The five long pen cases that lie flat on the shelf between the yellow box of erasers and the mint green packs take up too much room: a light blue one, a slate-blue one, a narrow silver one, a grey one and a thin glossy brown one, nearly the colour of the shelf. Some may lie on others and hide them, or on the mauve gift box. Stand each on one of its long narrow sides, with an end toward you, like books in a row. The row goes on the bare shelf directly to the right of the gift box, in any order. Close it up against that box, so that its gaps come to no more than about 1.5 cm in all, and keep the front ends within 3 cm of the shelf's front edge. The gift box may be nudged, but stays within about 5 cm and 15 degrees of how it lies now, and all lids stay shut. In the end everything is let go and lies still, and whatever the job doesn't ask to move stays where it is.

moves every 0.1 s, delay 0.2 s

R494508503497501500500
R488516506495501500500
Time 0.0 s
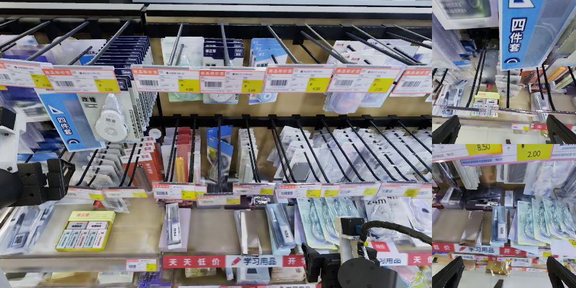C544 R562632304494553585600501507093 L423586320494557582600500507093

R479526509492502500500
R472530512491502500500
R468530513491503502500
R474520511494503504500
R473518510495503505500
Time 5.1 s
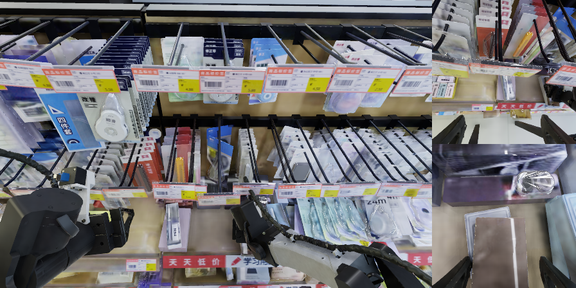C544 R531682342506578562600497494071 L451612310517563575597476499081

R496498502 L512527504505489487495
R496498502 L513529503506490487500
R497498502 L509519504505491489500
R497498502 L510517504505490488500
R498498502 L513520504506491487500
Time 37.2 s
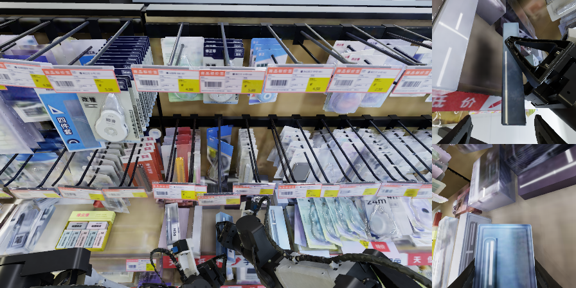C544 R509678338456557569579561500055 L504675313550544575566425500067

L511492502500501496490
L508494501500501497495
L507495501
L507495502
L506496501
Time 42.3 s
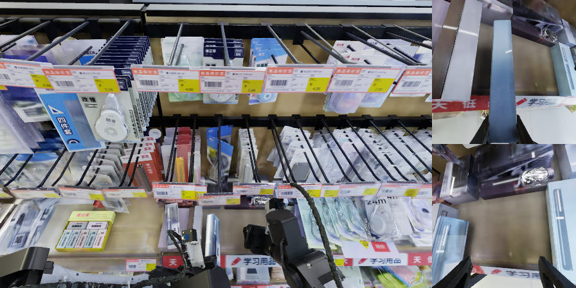C544 R534668328480573565596528499074 L500673313528565571593462498025

R536503486494501477500 L488503503503498524490
R529506490494501481500 L487501504504498520490
R524507495496501484500 L488499505505499516490
R520508498497501487500 L491497506505500513490
R517509498496501489500 L493496507505500511490
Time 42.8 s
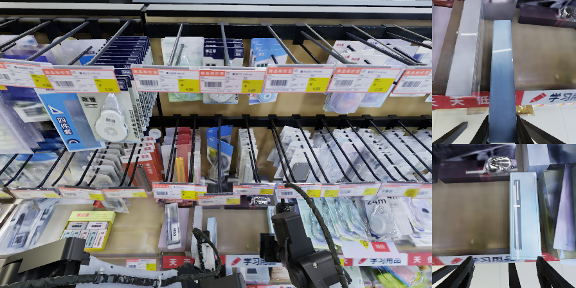C544 R546670324501580560600501497071 L499676312510571570599489497025

R515511498496502490500 L495495507505500510490
R513511498496502492500 L496495506506500509490
R511510502498502493500 L496495506506499508490
R509508505499502495500 L496495505505499506490
R508507507500502496500 L497495505505499505490
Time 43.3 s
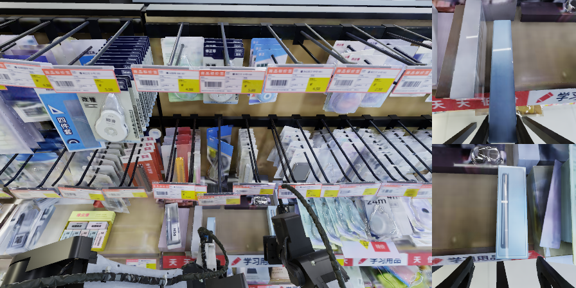C544 R550673323509582557600490498071 L498676312506571570600497495025

R507504506500502497500 L498495505505499504490
R505502505501502497500 L498495505505499504490
R504501503 L498495504504499504490
R504501502 L498497503503499503490
R505502501 L498498502
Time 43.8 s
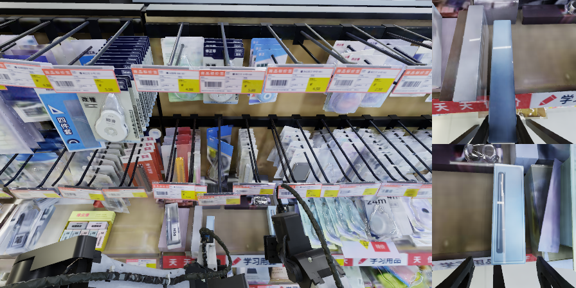C544 R551675324512582556599488497071 L498676313503570572600500496025

R504502501 L498500500
R503502501
R502501500
hold
hold
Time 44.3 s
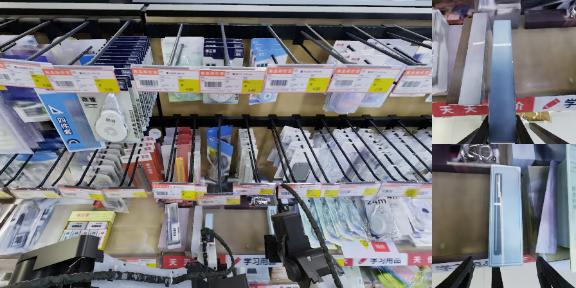C544 R552675325514581556599486496071 L497675314501568573600503496025

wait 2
L497504500499500497490
L494507500499500496490
L490511500498500496490
L490512500498500496490
R498504509499499502500 L493513501498500497490
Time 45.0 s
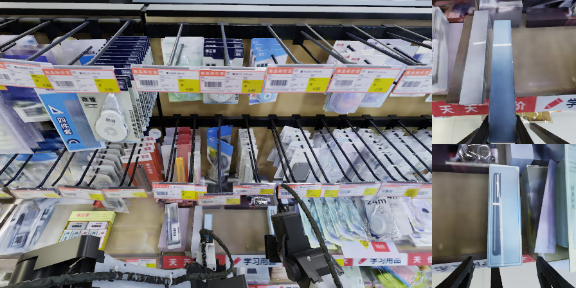C544 R553675325514581556599485496071 L496677314501568573600503496025

R497507518499498503500 L496515500497501499490
R497507532500498503500 L497512499497501500490
R495503543503497503500 L497511498497501500490
R494495549507496503500 L497509498497501500490
R494491552509496503500 L497505499498501501524
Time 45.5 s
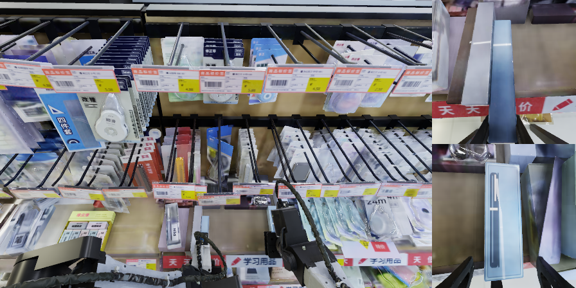C544 R553679328515584552599485495071 L494679314502567574600501497025

R495490553510497503500 L498501500498501502524
R495497540508497502500 L498501500498501502516
R496506526505497502500
R496505516504497502500 L500501490498500500500
R497505511503498502500 L500501480
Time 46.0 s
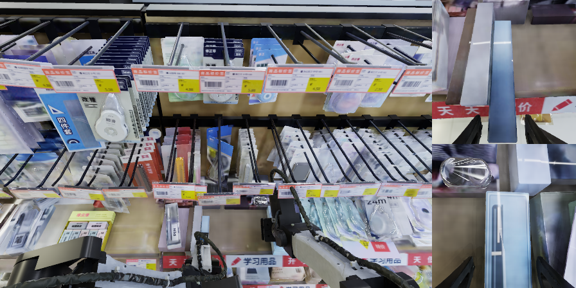C544 R553683341514584552599486496070 L494679314502567574600501497047

R497504506502499504495 L500501473
R498504504502500507495 L498501470
R499503503501500511490 L493502480499497500463
R499503502501499513492 L491502489499496500463
R496502502501498511500 L492502500499497500480
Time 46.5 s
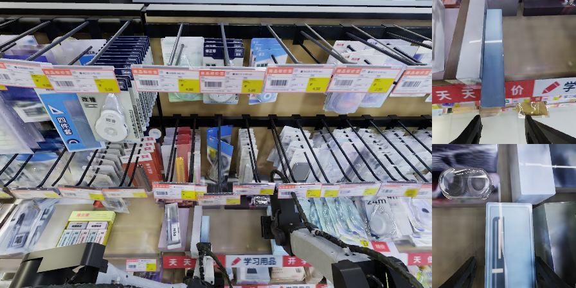C544 R554685344512583555599489495064 L496679306505568573600500494039

R493502501500497507500 L495502505500498499500
R494502500499497504500 L495503511499499499500
R496501500499497503500 L494504514498500499500
R497501500499498502481 L494504520
R497501500499498502481 L498503523497503499500
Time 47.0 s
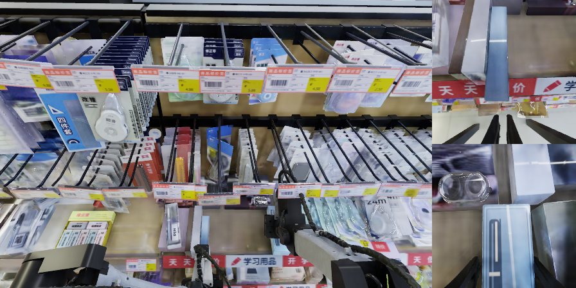C544 R554685345505583556600498494058 L495679307503568573600499498010

R497501500499498502489 L502503519497503499500
R497501500500498502490 L504504512497504499500
R495496496499499502490 L506499497498504498500
R493490492498500502490 L507493488499503498500
R486488481498500508490 L509490479499502494500
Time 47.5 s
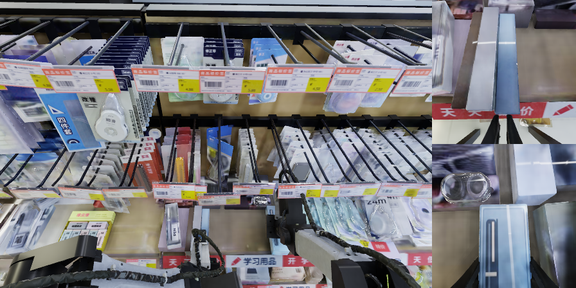C544 R554685345504583556600499495050 L493678316501567574600499499010

R482487472498501514490 L512487474498501489500
R473488476499501521490 L513490478498499481507
R467495477497501526490 L515494483498497476507
R462502487496500528490 L518495487498496473515
R459503496497500530490 L521495488498496471512
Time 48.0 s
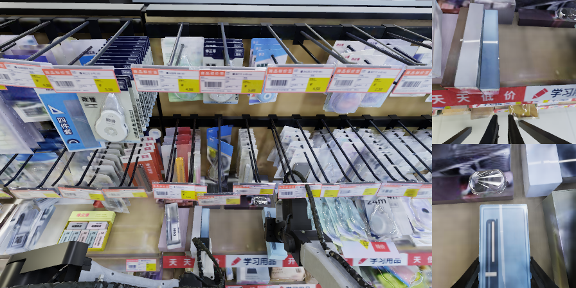C544 R548680339492582557599512497050 L499675308511567574599489495014

R459496500501500530490 L526491488498497469518
R459488502505500531490 L528489488498497467512
R462484499506500530490 L528491489498498469517
R466483498506499528490 L526494489498498472512
R473484499505499523490 L521496492499498477506
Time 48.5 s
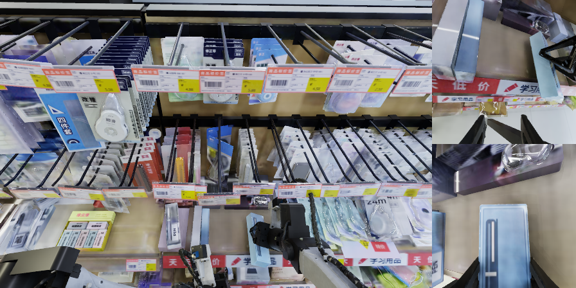C544 R535682335464577554589545496050 L506672304530561573591458498041

R478485501504498518490 L519497495499498481512
R482486502504499515490 L516498498499499485512
R485488503504499512490 L514498499499499487507
R487490502504499510490 L512498499499500488500
R490490503504499507490 L508500499499500491500
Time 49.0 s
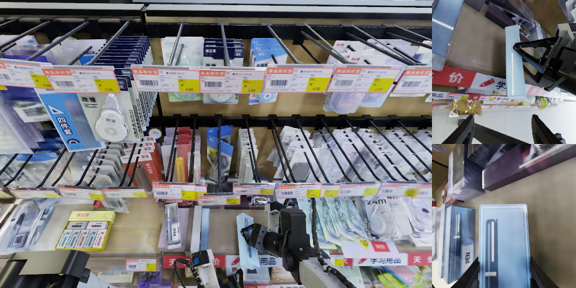C544 R527680333447565554576565497050 L514670302541553574579438500062

R493491503504499505490 L506502501499501494512
R495493503503500503490 L506504503499501496512
R496494503503500503490 L506506504499501497506
R497495503503500502490 L505506504
R497495502503500502490 L504505502
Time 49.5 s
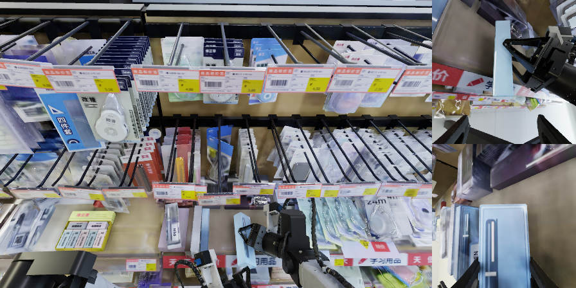C544 R525679333443561555572569498050 L517669302545549575573432501073

R498495502 L503503499
R498496502 L503503498499503499500
R499497502 L502504498
L502504498
L501505498
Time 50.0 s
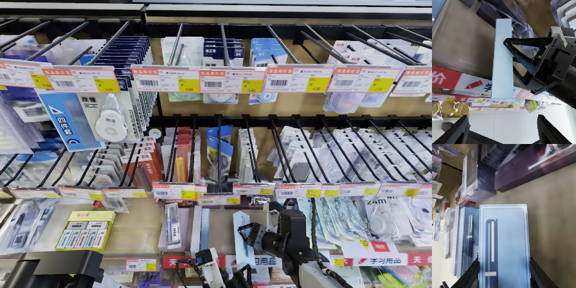C544 R524677333442559556571570500050 L518669304545548575572431501073

L500505498
L500503498
L500502499
hold
hold
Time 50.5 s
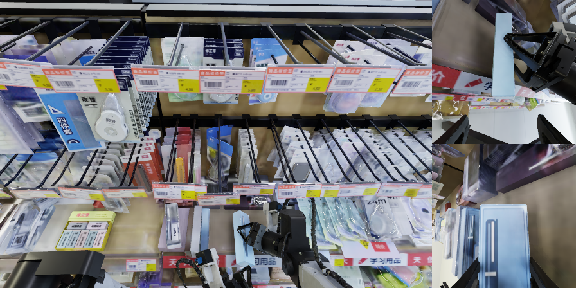C544 R524677334442559556571571500050 L518670303547548574572431500073

hold
hold
L502502509
L505504517
L505504515
L509503512
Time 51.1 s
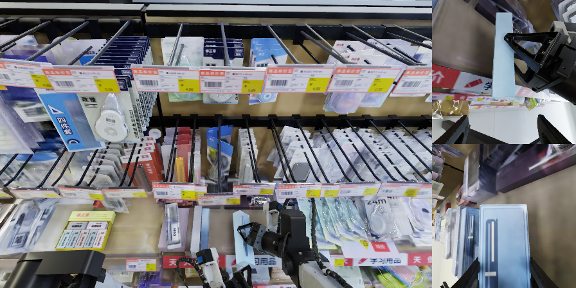C544 R524677334442559556571571500050 L518671305546549574572431501073

L512501509
L513501510
L514499509501501498500
L515495507501502496500
L515492506501501495500
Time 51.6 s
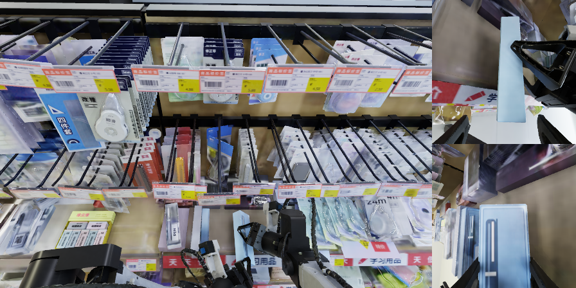C544 R524677334442559556571571500050 L519675310544550574574433501073

L512493505501501496490
L511496505501501497490
L509499505500501498495
L508498504
L508496502500501498490
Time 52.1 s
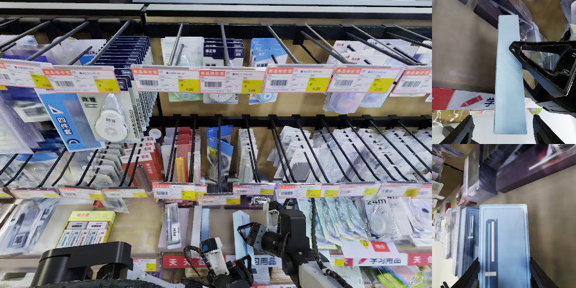C544 R524677334442559556571571500050 L520676312545550574574433500064

L508495501501501497490
L508495501501500498482
L507495501500500498487
L506495501500500498471
L504497501500500499477
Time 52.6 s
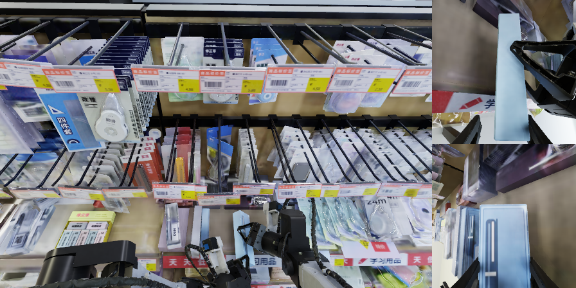C544 R524677334442559556571571500050 L521676313546550574574432500045

L501500501500500500488
L501500501500500500490
L501500501500500500490
L501500501500500500490
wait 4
R500500499499500500524
R500500499499499500524
R500500499499499500516
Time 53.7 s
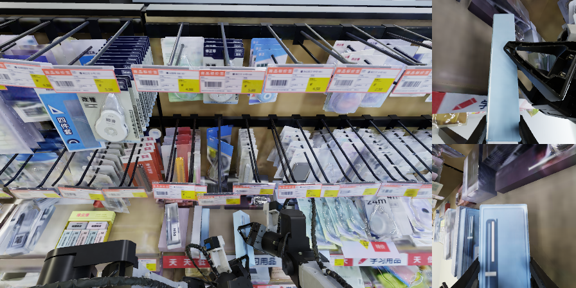C544 R525677334442559556571570500054 L522675313547549574572431500031

L500498498
R506491503502499499500 L500497498
R511483507503499498500 L500498498
R515480499503499499500 L485502497500500507490
R515482489502498500500 L470506496500500514490
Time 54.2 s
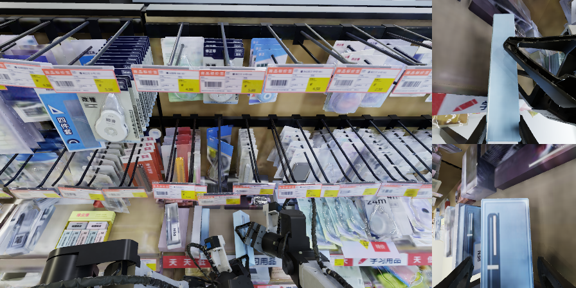C544 R525677333441560555571571499073 L522676314546549574573432500031

R510492482500497501500 L468506497500499515490
R498507480497497501500 L465498506501499517490
R488518481496498502500 L464491516501498518490
R488520484496500502500 L468488518501498516490
R487517499497503501500 L474493507501499517490
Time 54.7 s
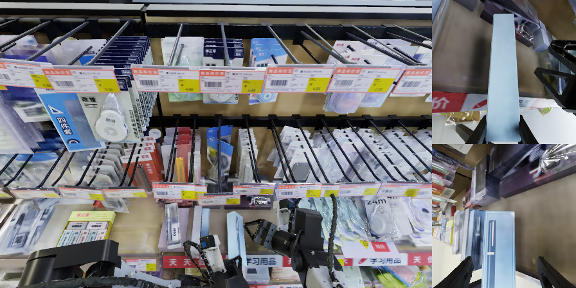C544 R529671331441557558570571501073 L516675314540555573581441500031

R489505517501505499500 L481500494501502518490
R489501526503506498500 L483504489501502518490
R494500526503508497500 L483501491502501515490
R496493526506508498500 L485500494503499514490
R496488525507508498500 L487501496503498514490
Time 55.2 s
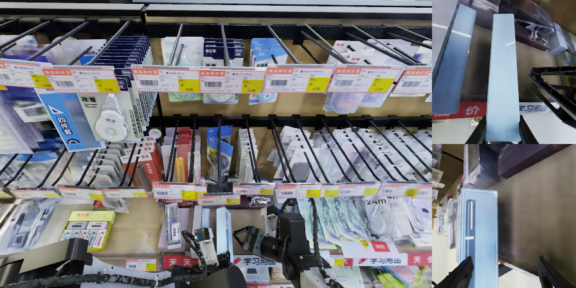C544 R522678329439561551569572498073 L508674315530562573590457499031

R496485524508507498500 L489502497503498513490
R496487521507506498500 L489505498502498513490
R498490518505506499500 L487506498502498513490
R500492515505505499500 L489505500502499518490
R502492513505504499500 L491503501502500523490
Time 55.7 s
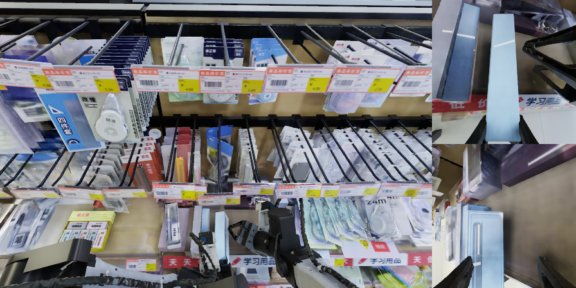C544 R519678333442561554571570496073 L506675312522566572596471497031

R502492511505504499500 L492501505503499525490
R502492510504503499500 L490500507503500526490
R502492509504503500500 L486500506503499520490
R502492509504503500500 L485499504503499515490
R501494507503502500500 L485499503504499510490
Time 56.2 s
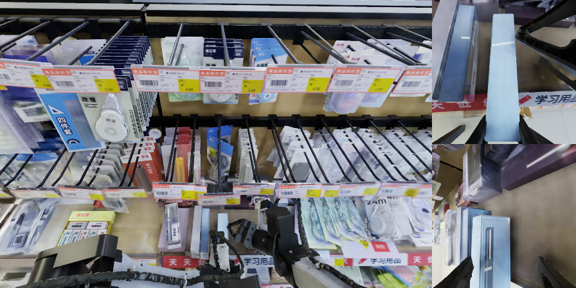C544 R518677335443561556571570496073 L508677313509570571600491496031

R501495506 L488498503504499508490
R500497504 L490498504504499506490
L491498504504499505490
L494498503503499504490
R500502499 L496499502502499503490
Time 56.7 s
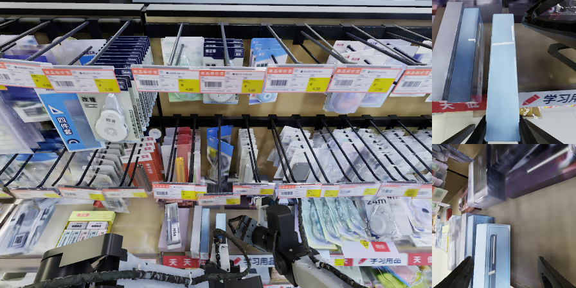C544 R519675337445559559571570497073 L506677313504570571600499496031

R500502498 L498499501
hold
hold
hold
hold
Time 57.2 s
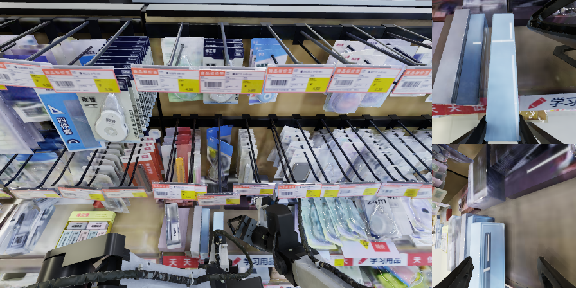C544 R519675337445559559571570497073 L504676313500568573600503496031

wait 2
L497504500499500497490
L494507499498500496490
L490511499498499496490
L489511500497499495490
L492512500496499496490
L495514499496500498490
L498512498496501499490
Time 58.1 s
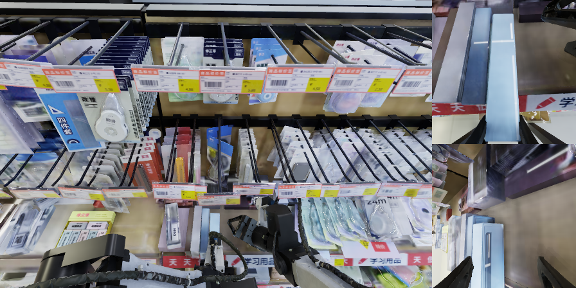C544 R519675337445559559571570497073 L501679314500568573600503497031

L497511497496501499490
L497506499498500501524
L498502501499500502524
L498502501499500502516
L499502500
